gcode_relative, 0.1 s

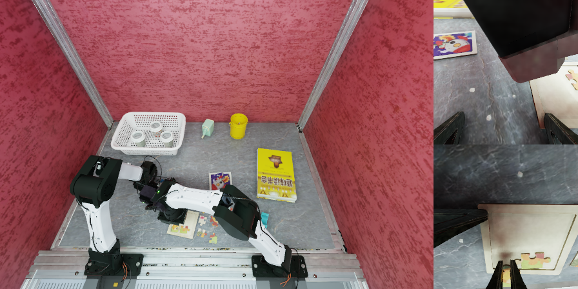R 153 95 35, -1 1 -100, -16 -99 0, 7. L 258 104 15, -19 -90 -40, -98 21 1, 93. Camera -118 -66 866, 63 0 -78, 1 -100 1

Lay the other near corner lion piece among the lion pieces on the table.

T1 G91 G1 X0.9 Y-2.6 Z0.9 A0.0 B0.0 C0.6 S0.6
T2 G91 G1 X0.0 Y0.6 Z0.0 A0.0 B0.0 C0.0 S93.1
